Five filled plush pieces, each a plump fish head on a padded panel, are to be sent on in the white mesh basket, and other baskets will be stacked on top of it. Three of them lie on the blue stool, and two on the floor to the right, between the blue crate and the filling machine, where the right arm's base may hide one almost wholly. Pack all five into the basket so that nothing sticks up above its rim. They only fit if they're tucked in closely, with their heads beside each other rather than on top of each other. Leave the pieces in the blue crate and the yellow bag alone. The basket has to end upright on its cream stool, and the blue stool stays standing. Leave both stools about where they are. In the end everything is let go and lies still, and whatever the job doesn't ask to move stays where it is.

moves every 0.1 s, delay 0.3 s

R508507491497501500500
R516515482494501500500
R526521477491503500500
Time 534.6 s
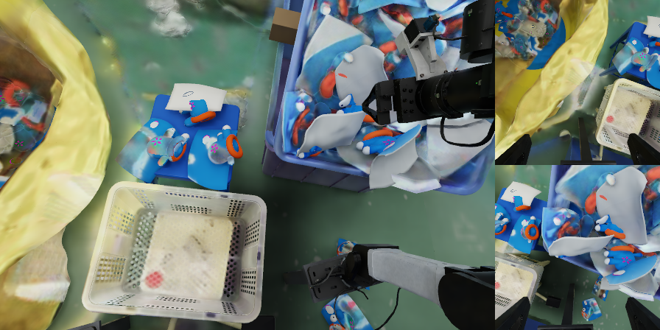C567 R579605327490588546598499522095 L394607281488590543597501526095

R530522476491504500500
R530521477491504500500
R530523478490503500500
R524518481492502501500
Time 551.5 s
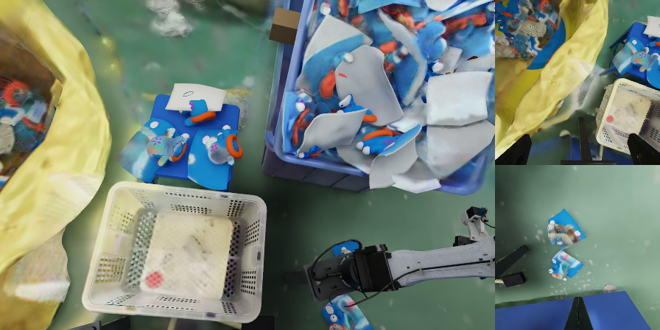C567 R666692270508599510597494475000 L394607281488590543597501526095

hold
hold
hold
hold
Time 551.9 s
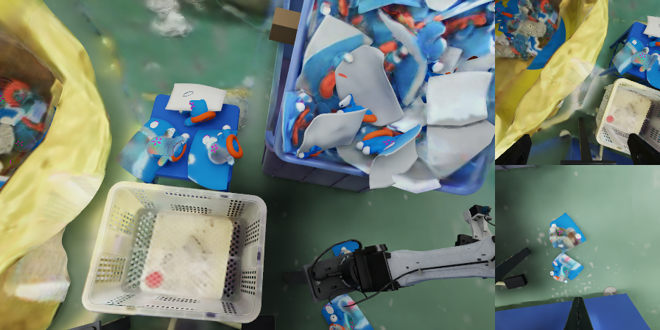C567 R665690271508599512597495474000 L394607281488590543597501526095

R497515497498501501540
R494529495497501503540
R491542493495502504540
R486553492494502507540
R485556492494502507540
R493554493494502505530
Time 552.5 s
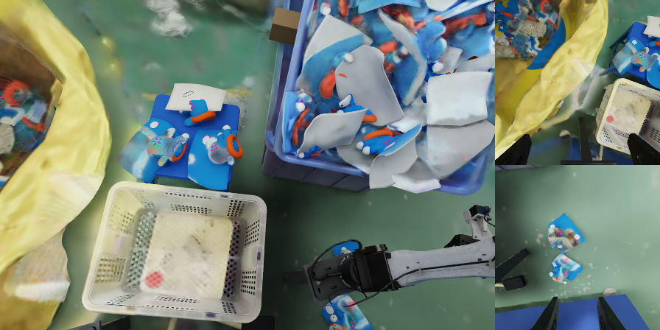C567 R666692271509599512596495474043 L394607281488590543597501526095

R499554494494502503513
R501542495495502501505
R501541494495502501500
R499541494495502502500
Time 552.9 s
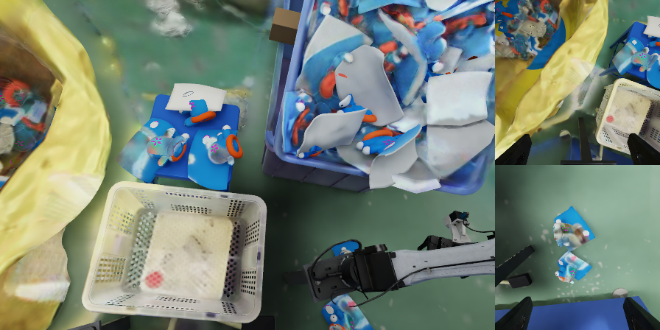C567 R662707270501600508596502472092 L394607281488590543597501526095

R496547493495502503500
R489552492495502506500
R485552492495502506500
R486551492495502506500
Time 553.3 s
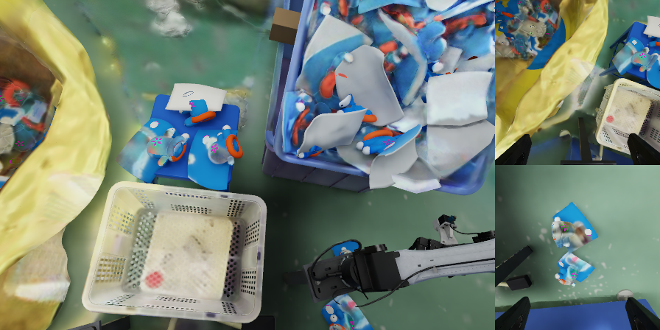C567 R663719269499600506596503471094 L394607281488590543597501526095

R485551492494502505500
R483551492494502506500
R482550492494502506500
R479551491494502507500
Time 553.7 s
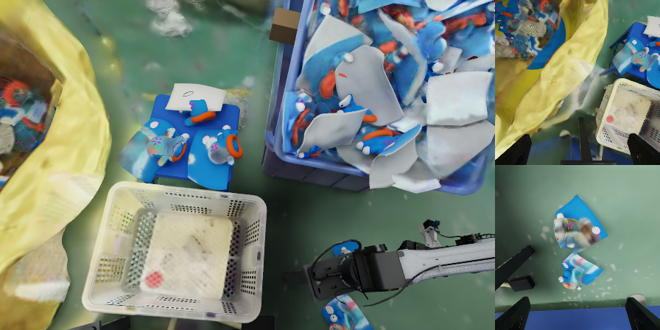C567 R660733268493600503595508469094 L394607281488590543597501526095

R477551490494502507500
R476550490495502507500
R474550490495502508500
R473550491495502508500
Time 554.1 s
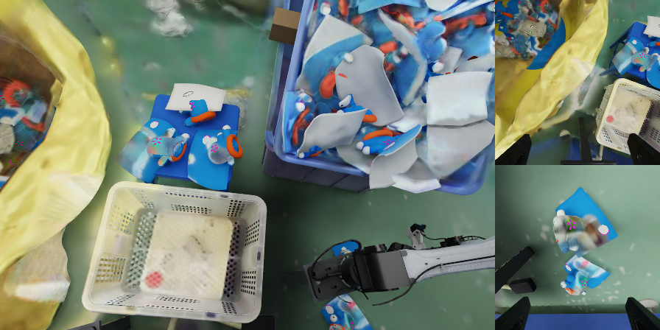C567 R657747268488599500593511466094 L394607281488590543597501526095

R473547491496502507500
R470547491496502507500
R469548492496502507500
R473540492496501506500
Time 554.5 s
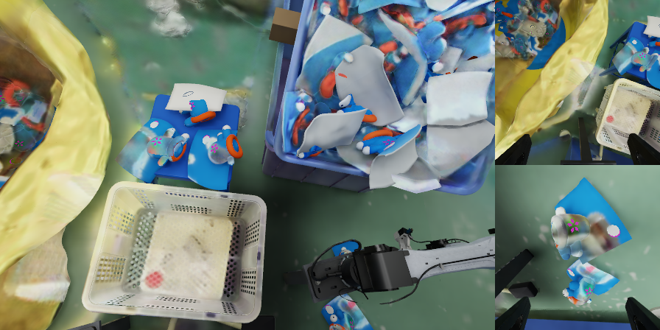C567 R655761267484599499592515464094 L394607281488590543597501526095

R471538492496501506500
R471535492497500506500
R473531492497500506500
R470529492497499506500
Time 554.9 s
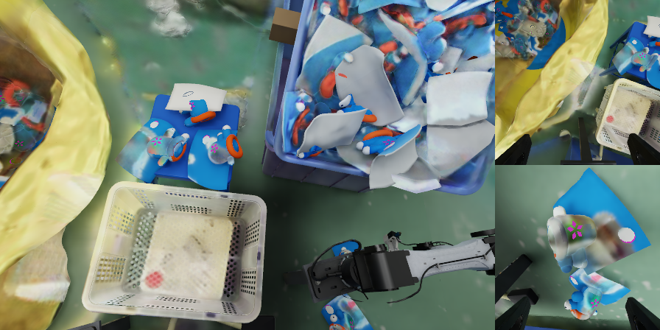C567 R651773266481598498591517462094 L394607281488590543597501526095

R469525492497500506500
R469524492497500506500
R471519492497500506500
R477514493497499505500
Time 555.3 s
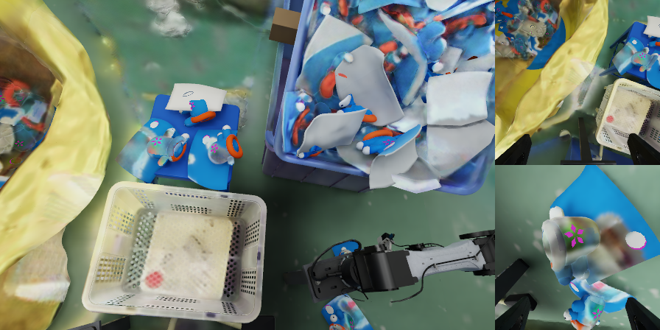C567 R650781266480598498591518461094 L394607281488590543597501526095

R482510493497499504500
R485508494498499503500
R484508493498499503500
R483508493497499503500
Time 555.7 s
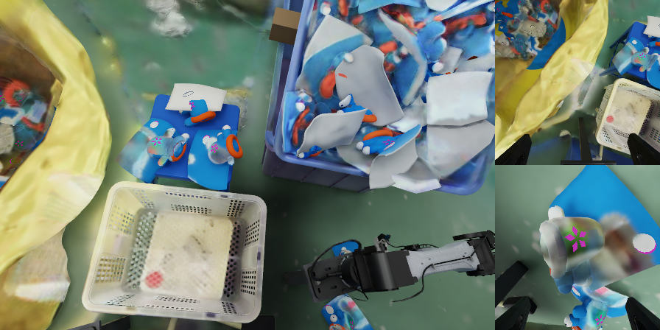C567 R649785266480598498590518461094 L394607281488590543597501526095

R485508494498499503500
R485508494498499503500
R483509493497499503500
R480508493497499504500
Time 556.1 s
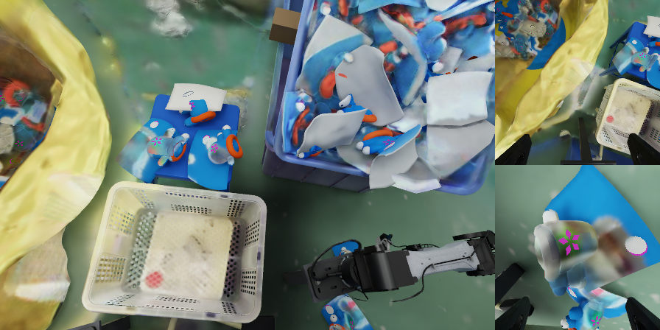C567 R651785266481598498591517461094 L394607281488590543597501526095

R478508493497499505500
R478508493497499505500
R478508493497499505500
R478508493498499505500
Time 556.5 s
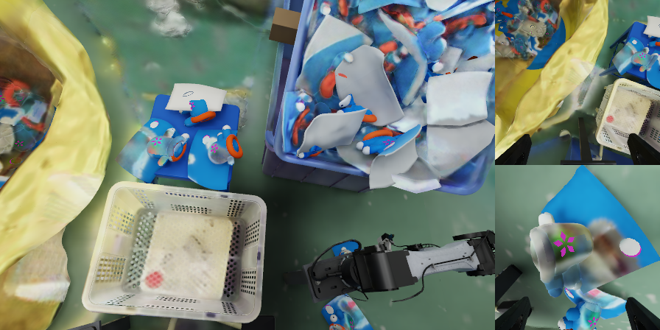C567 R653785266482598498591516461094 L394607281488590543597501526095

R482506495498500504500
R489502497
R497500498
hold
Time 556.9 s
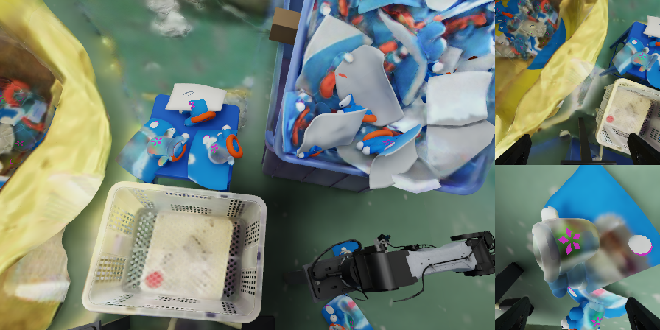C567 R649787265480598496591517461094 L394607281488590543597501526095

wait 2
R498505501
R496511501
R492519501
R488523500
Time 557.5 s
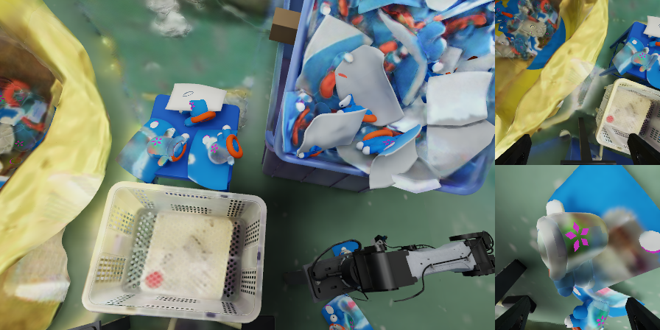C567 R647787265478598495590518461094 L394607281488590543597501526095

R487523499
R490520500501501501500
R496516500
R501514501
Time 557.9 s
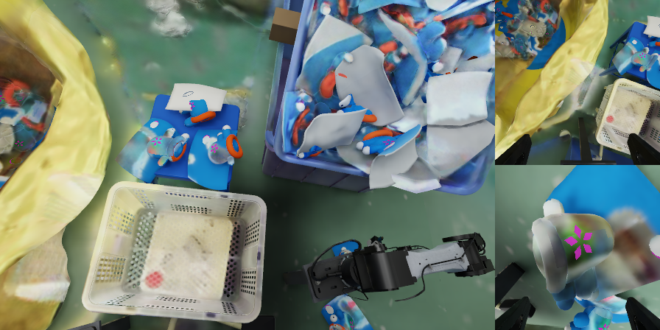C567 R645792264478597495590519461094 L394607281488590543597501526095

R501511501
R498510502
R496508501501500500500
R495508501
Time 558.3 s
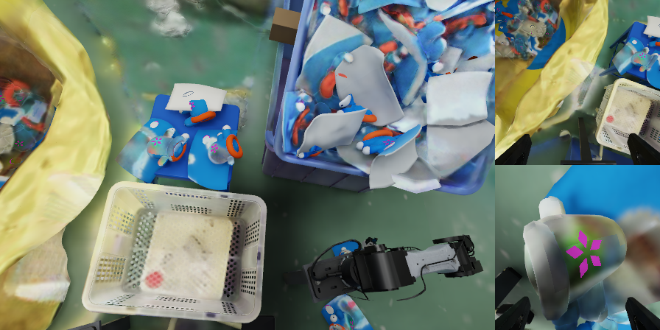C567 R644798264478597495590519461094 L394607281488590543597501526095

R496509501
R499509501
R499505501
R498502501
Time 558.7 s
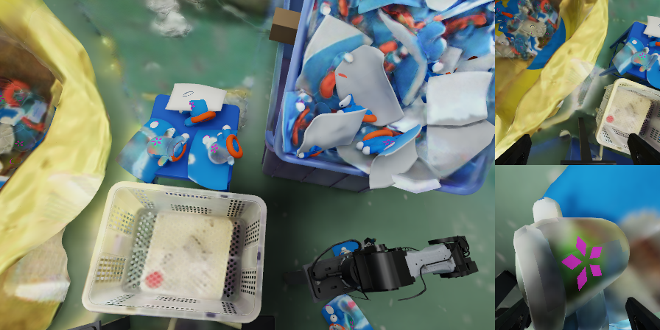C567 R643801264478597495590518461094 L394607281488590543597501526095

R498501501
R498501502
R498501501
R498500501
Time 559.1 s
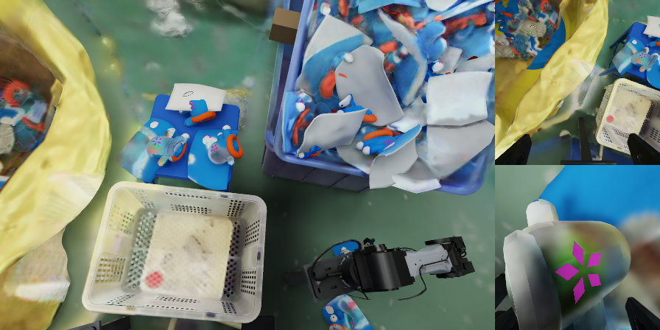C567 R643802264479598495590518461094 L394607281488590543597501526095

R498500501
R499500501
hold
hold
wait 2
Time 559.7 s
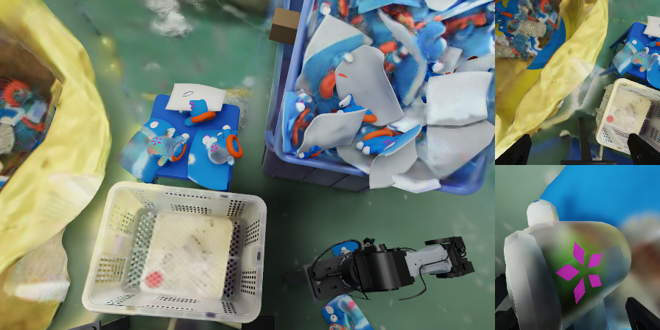C567 R643802264478598496590518461094 L394607281488590543597501526095

hold
R500500500500500499460
R500500500500500499460
R502500500500500498460
R506501500499500497460
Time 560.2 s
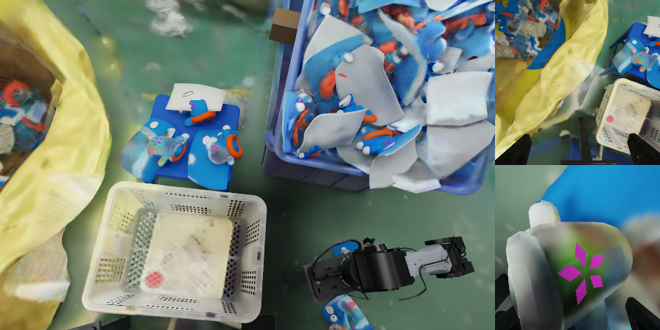C567 R643802264478597496590519461087 L394607281488590543597501526095

R506500500499500498460
R505500500499500498460
R504500499
R513488500500500496490
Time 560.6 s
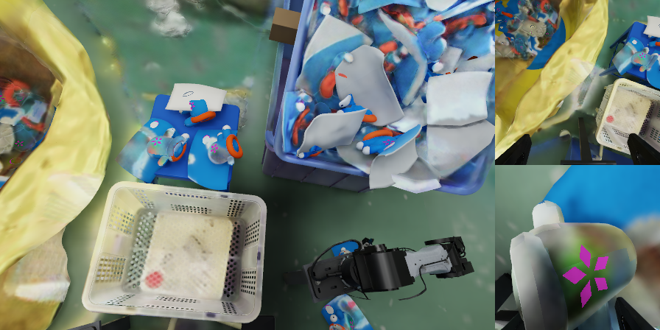C567 R642802264478597496590519461074 L394607281488590543597501526095

R522476500500500494490
R523465499500500494490
R528460499500500494490
R529455499500503495490
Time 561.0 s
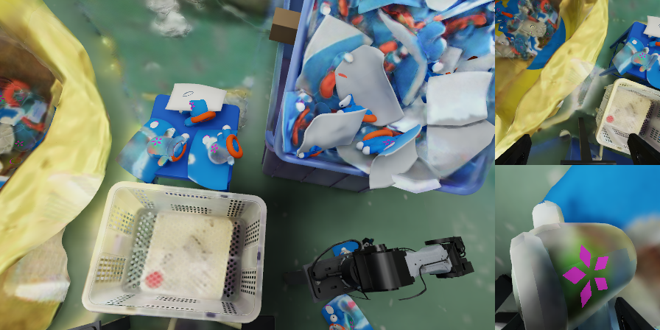C567 R641802264478598496590519461074 L394607281488590543597501526095

R525451499500504497490
R520445500500506500490
R517441501500508502490
R522436503501509502490
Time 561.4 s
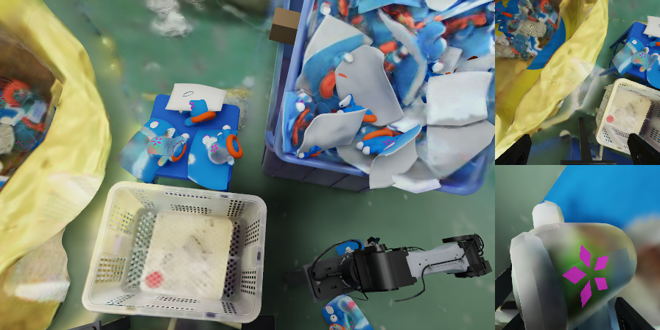C567 R643790264479598496590518460074 L394607281488590543597501526095

R526432504501511501490
R527430505502511499490
R525429505502512498490
R521429504502512497490
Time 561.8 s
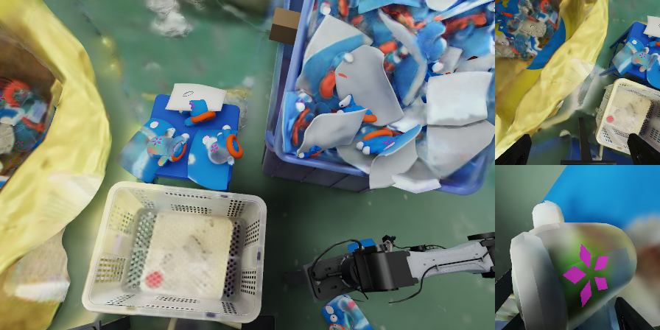C567 R647773263478597496587518455074 L394607281488590543597501526095

R518429504501512497490
R514428503501511496490
R512428503501511495490
R509428503501511494490
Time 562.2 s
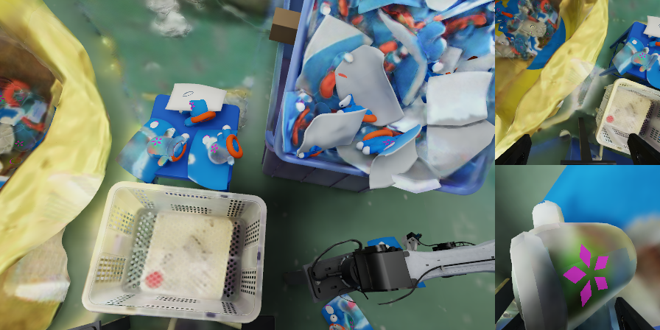C567 R655752264482598499583515446074 L394607281488590543597501526095

R507428503502511494490
R505430504502510493490
R503431506502509493490
R506434508502507493490
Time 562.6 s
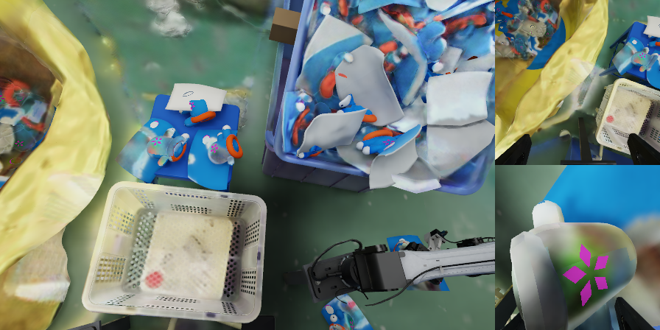C567 R659731265488599500578509438074 L394607281488590543597501526095

R510437509502506492490
R508451508502505494490
R502464507502504497490
R497480505502503500490
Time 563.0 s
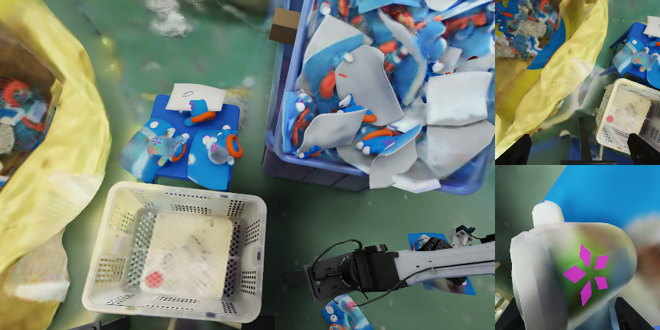C567 R662710265498600501573502432074 L394607281488590543597501526095

R496489504
R499491504
R502491505
R503491505
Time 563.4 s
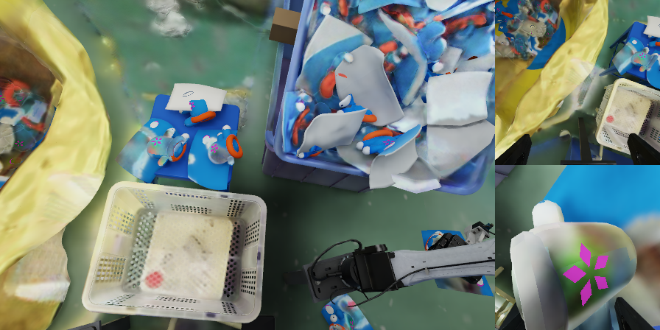C567 R663701266501600501571500430073 L394607281488590543597501526095

R504491505502500497490
R504492504501500497490
R503494503
R501497502
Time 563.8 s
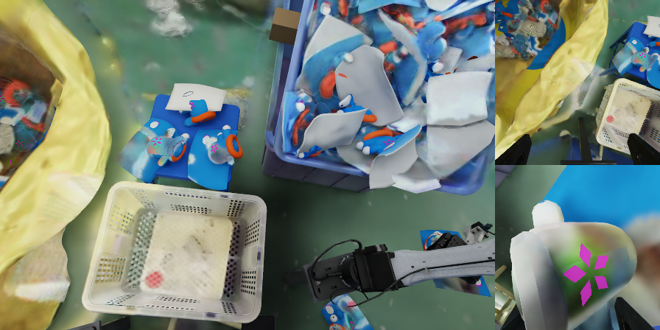C567 R662701266500600502570501429073 L394607281488590543597501526095

R500500500
hold
hold
hold
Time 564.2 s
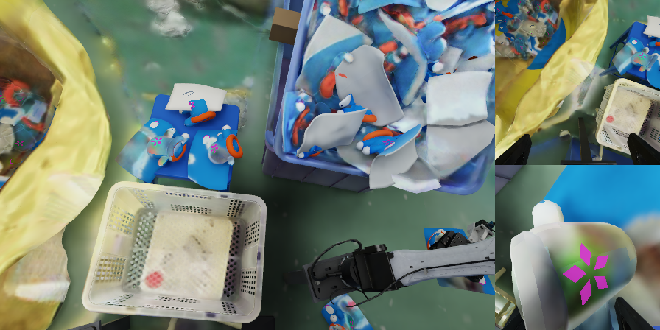C567 R663699267502600503571500429073 L394607281488590543597501526095

R506495502502504496490
R512490505503508492490
R511482506503512492490
R509475507503514492490
R506461508503515494490
R502451507502515496490
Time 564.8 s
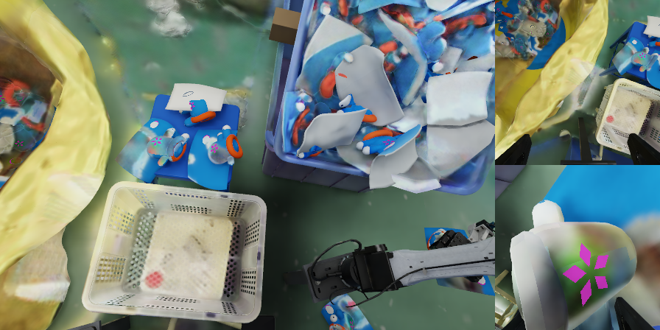C567 R663697268504600504568500426073 L394607281488590543597501526095

R496441505500514499490
R493435503499513500490
R487431501498511502490
R481430499498509503490
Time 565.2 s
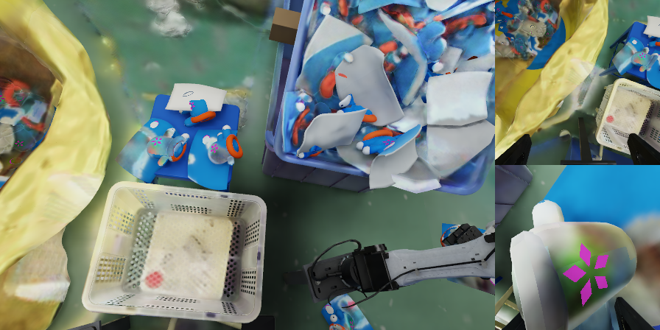C567 R665685270512599505557497418073 L394607281488590543597501526095

R476431501498507504490
R472432503498506504490
R469435510499503504490
R467437515501501503490
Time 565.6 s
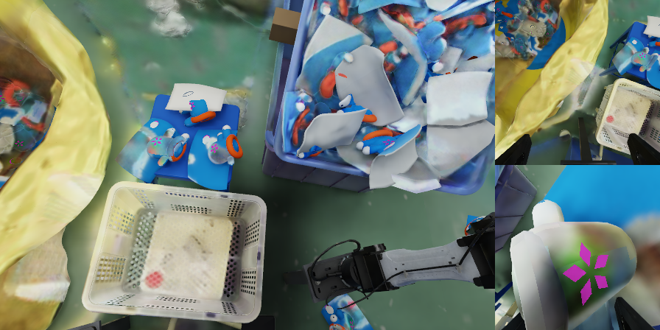C567 R663662272515599505549497413073 L394607281488590543597501526095

R464443524503498502490
R463447530504496501490
R460451536506493499490
R460454537507492497490
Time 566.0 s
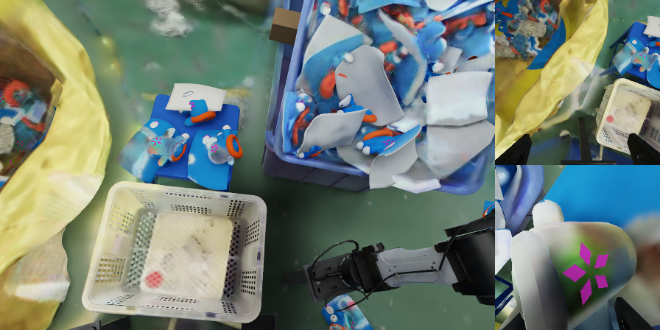C567 R655641277516599507548498413073 L394607281488590543597501526095

R462462532507492496490
R467469527506493496490
R471475524506493496490
R484483517504496497490
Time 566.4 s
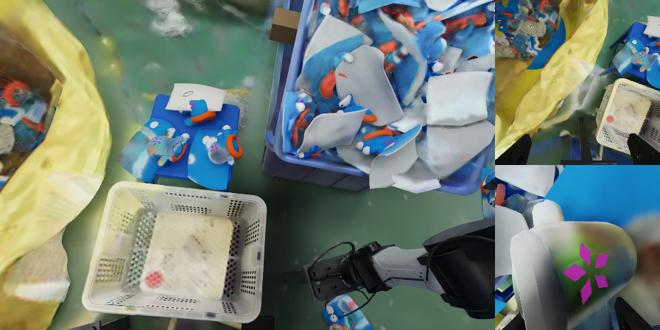C567 R643625289517597515558502418073 L394607281488590543597501526095

R483485518504495496490
R479486520504493496490
R472485525505490495490
R482487517504494495490
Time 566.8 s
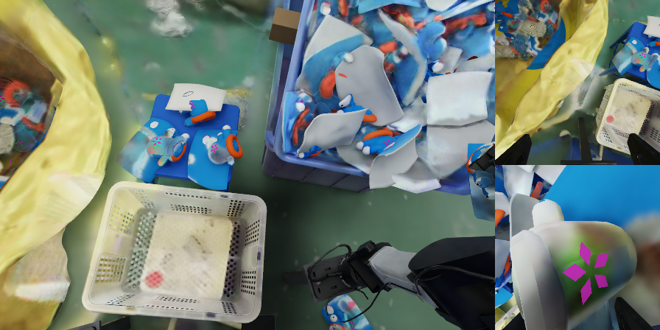C567 R632619297518596521566505425073 L394607281488590543597501526095

R482492515503494496490
R479496516502492497490
R471499520502489498490
R480500515501492498490
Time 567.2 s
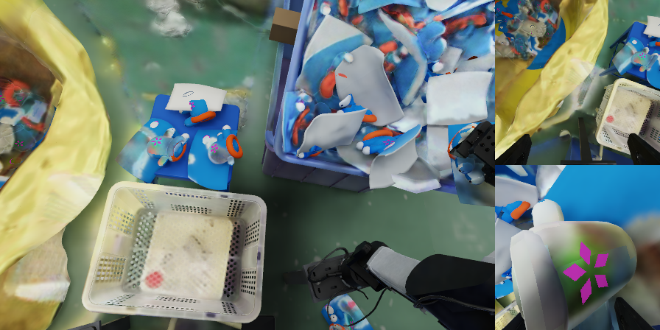C567 R622616303516595528574507433073 L394607281488590543597501526095

R480499514501493499490
R476497516502491499490
R468497519503488499490
R476497515503491499490
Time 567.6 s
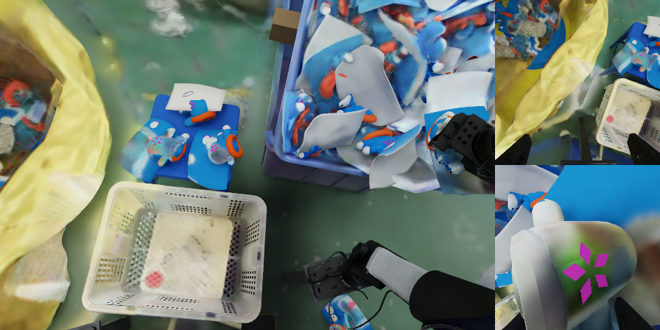C567 R611615308512594531582508444073 L394607281488590543597501526095

R479497512503493500490
R477498511502493502490
R471499512502490503490
R467499513502489503490
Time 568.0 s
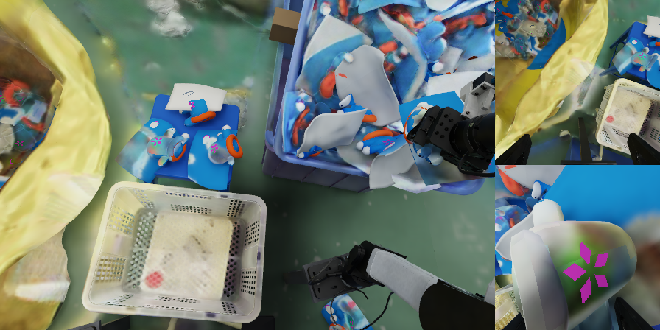C567 R601615311507594533589509456073 L394607281488590543597501526095

R465503512500488504490
R462508512498487505490
R462511513496487505490
R460512509495487506490
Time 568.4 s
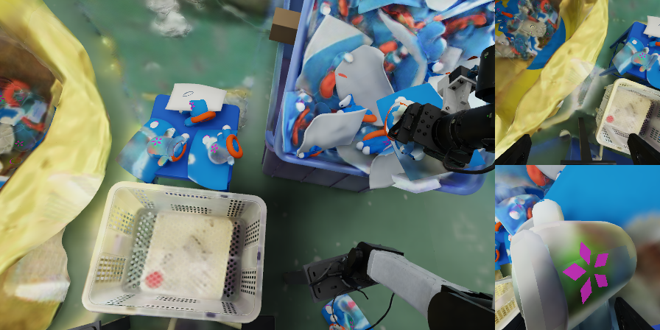C567 R590614313499594534594513468073 L394607281488590543597501526095

R459510506495487506490
R458508502496487506490
R458506498496487507490
R458507495495486507490
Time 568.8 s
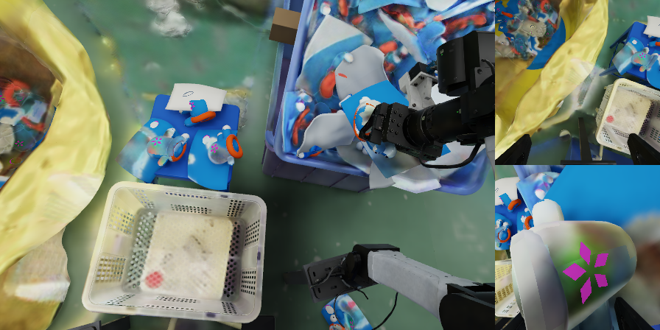C567 R577617314488595528597517483073 L394607281488590543597501526095

R458508493495487507490
R458509490494486507490
R458509488493487507490
R460508488494488507490
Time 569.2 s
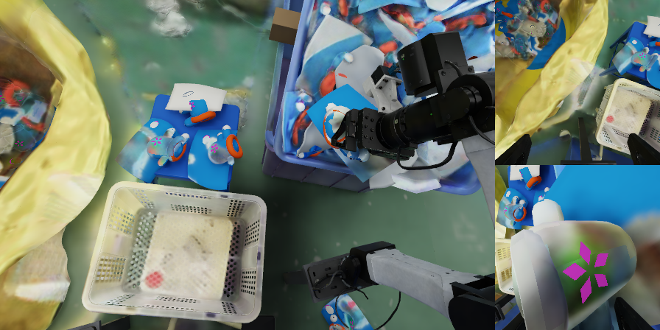C567 R563619311478595521597523499073 L394607281488590543597501526095

R459509489494488507490
R458510489494488508490
R458510492495488508490
R458514491494489508490
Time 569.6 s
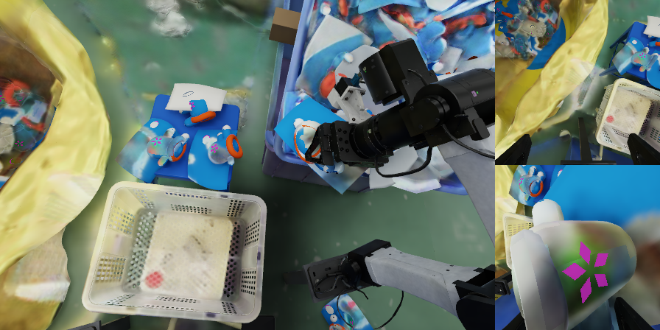C567 R551621304469595509595530512073 L394607281488590543597501526095

R459517489492489507490
R460520488491489506490
R460522486490489506490
R461523485490490506490
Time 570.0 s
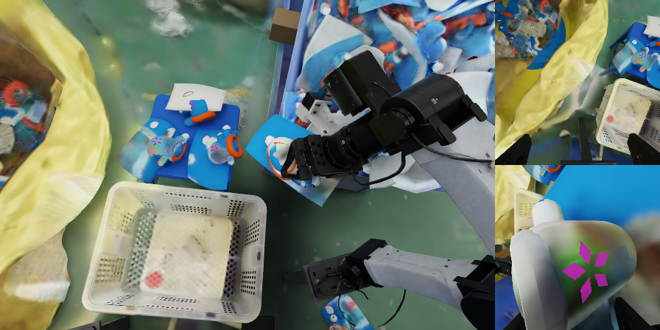C567 R539625297463593496590537522073 L394607281488590543597501526095

R461523483490490506490
R469516490493493505490
R470517489493493505490
R469519486492493505490
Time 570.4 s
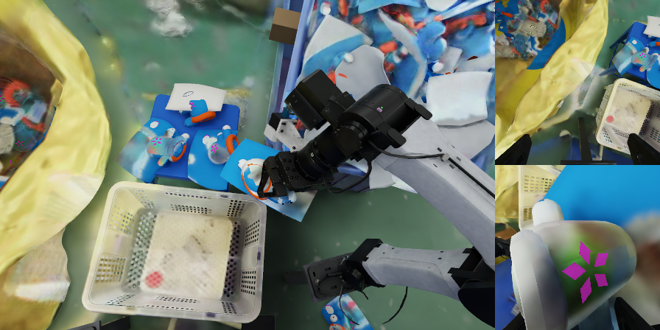C567 R529632290462590480586543529072 L394607281488590543597501526095

R466524480490491504490
R471520484491492504490
R472520484491493504490
R472520481491493505490
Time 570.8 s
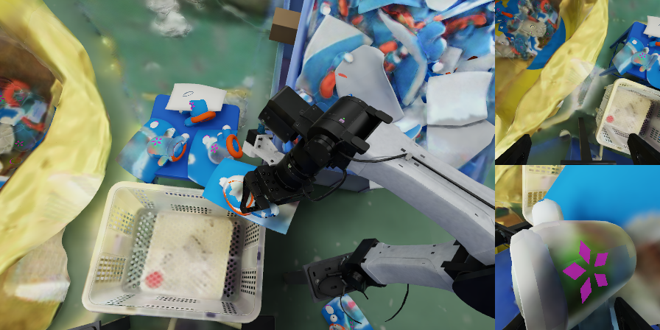C567 R522638284462587469582547532072 L394607281488590543597501526095

R469524475490491504490
R473521480491493504490
R474521480491493504490
R475522477491493504490
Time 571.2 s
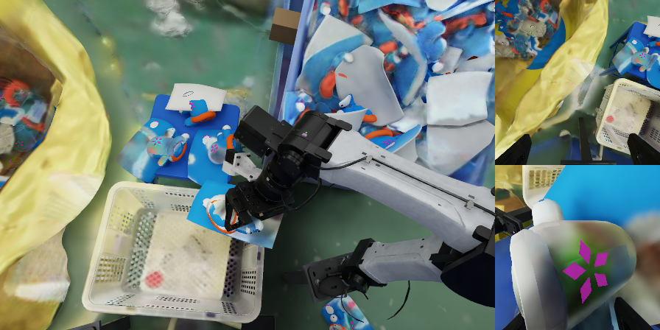C567 R515644276464583457579552534072 L394607281488590543597501526095

R473525471490491504490
R478520478492493503490
R478520480492494503490
R478522478492494504490
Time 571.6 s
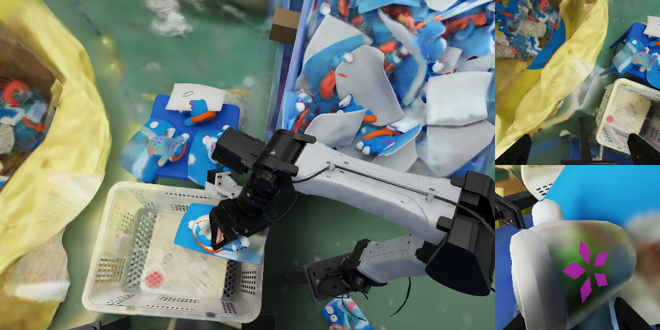C567 R509651268467578447575556536072 L394607281488590543597501526095

R480523477492494503490
R482526476492493502490
R484523481493495502490
R485521485494496503490
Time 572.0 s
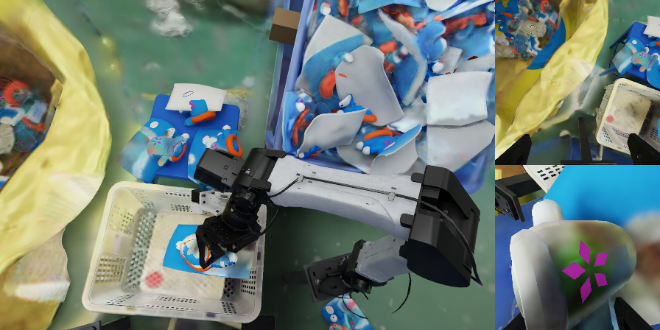C567 R504657261471574439572559537072 L394607281488590543597501526095

R488517488495497502490
R490516491496497502490
R492515493497498502490
R494515493498498502490
